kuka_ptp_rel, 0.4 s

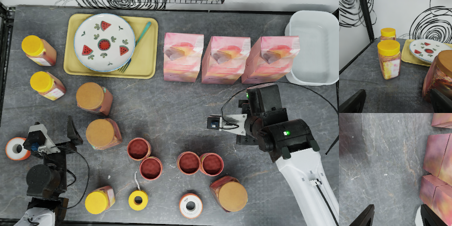R joints 15 101 84 -58 2 -76, 378 -207 136, 26 4 -96, 96 0 26, 67. L joints -4 88 12 62 -15 -5, 356 323 109, 95 21 -23, 22 -98 3, 90. Camera 277 3 865, 15 -1 -99, 2 -100 1

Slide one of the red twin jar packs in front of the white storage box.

R: PTP_REL {A1 7.62, A2 -1.90, A3 1.08, A4 -6.95, A5 -0.84, A6 8.18}
R: GRIP(76.3)
